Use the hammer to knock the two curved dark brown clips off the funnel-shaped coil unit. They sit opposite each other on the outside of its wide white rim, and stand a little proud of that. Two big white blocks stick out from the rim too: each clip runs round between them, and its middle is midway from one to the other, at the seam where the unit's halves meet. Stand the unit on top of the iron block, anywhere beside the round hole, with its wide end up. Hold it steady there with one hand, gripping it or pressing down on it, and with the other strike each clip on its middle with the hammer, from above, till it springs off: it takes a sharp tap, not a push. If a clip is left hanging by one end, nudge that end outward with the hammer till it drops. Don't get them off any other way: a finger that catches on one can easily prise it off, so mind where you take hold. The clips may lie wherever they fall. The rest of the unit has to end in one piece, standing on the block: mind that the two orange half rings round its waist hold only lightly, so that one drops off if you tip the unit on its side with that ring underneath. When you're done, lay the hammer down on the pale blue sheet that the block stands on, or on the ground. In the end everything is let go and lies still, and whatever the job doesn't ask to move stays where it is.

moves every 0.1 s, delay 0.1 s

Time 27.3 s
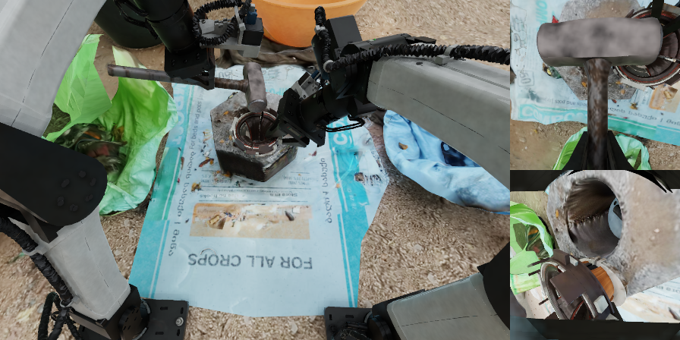C561 R504602324438578514576563482020 L476580340518597515507514401017

R503510496497500498490 L507543510488499501490
R503510496497501498490 L505512505497499498490
R503510496498499497490 L502487500503499497490
R503510496498499497490 L500469498509499496490
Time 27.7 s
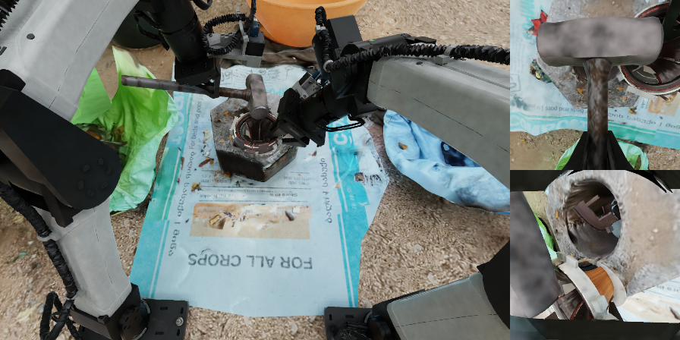C561 R504602324438577514575563481020 L477586342519598509508508401017

R503510496498499497490 L499452496514499494490
R503510496498499497490 L496453481514499494490
R503510496498499497490 L493455467514500494490
R503510496498499497490 L494463468511500495490
